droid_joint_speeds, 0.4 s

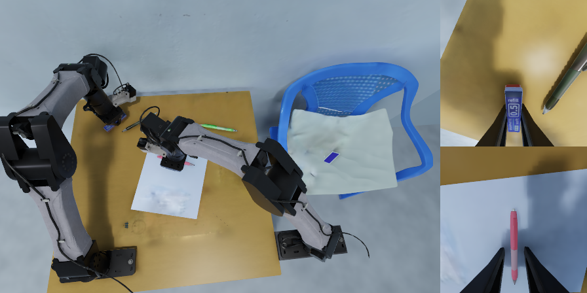R joints 53 136 111 -54 -3 -19, 295 94 14, 6 18 -98, 95 -32 0, 33. L joints -1 136 112 -65 1 44, 458 301 12, 0 0 -100, -72 -70 0, 20. Camera 59 -4 729, 36 -8 -93, -9 -99 5

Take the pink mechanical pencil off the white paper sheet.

[-0.01, 0.00, -0.01, 0.01, -0.02, 0.00, 1.00, 0.00, 0.00, 0.04, -0.05, 0.00, 0.00, 0.62]
